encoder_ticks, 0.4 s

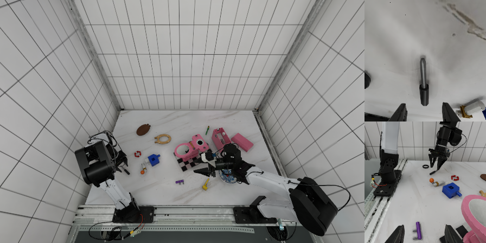R joints 36 72 28 23 -53 -18, 181 -8 180, -2 98 -21, 100 2 0, 47. L joints 29 106 69 -70 8 -20, 233 410 40, -20 -26 -95, 77 -64 1, 41. Camera -119 57 882, 64 1 -76, 0 -100 0
2453,2872,2366,2313,1443,1848,47,2382,3258,2833,1257,2134,1822,41

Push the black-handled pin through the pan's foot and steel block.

2453,2872,2366,2313,1443,1848,48,2378,3279,2797,1305,2137,1818,40
